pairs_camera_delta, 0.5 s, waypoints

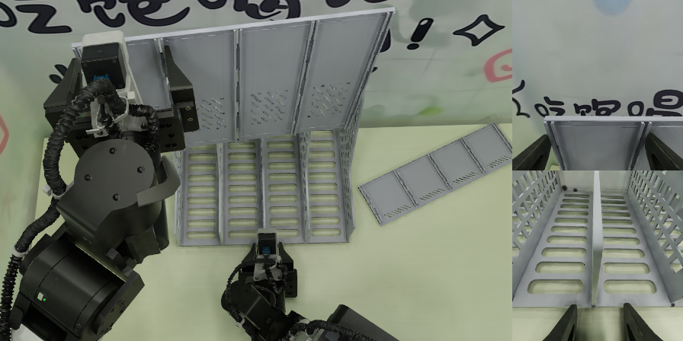R 21 147 1056, 0 -65 76, 100 -3 -3, 44. L -133 -106 565, -16 -89 42, 99 -14 7, 87. Camera 1050, 0 -36 -93

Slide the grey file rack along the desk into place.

R: position x=-3 y=+7 z=-6 rotation rx=-1.3 ry=-2.1 rz=-0.7 grip=+1 | L: position x=+0 y=+0 z=+0 rotation rx=-0.1 ry=+0.0 rz=+0.0 grip=-17
